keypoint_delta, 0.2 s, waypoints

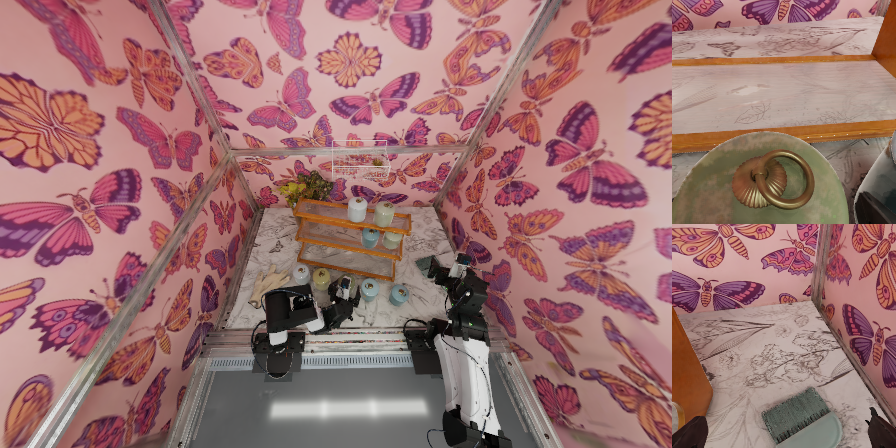R 419 666 344, 19 26 95, 98 0 -20, 94. L 43 836 326, 34 29 89, 93 1 -35, 93. Camera 893, -1 77 63, 100 1 0

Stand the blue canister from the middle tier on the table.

R500500500 L484474477503496501493492502
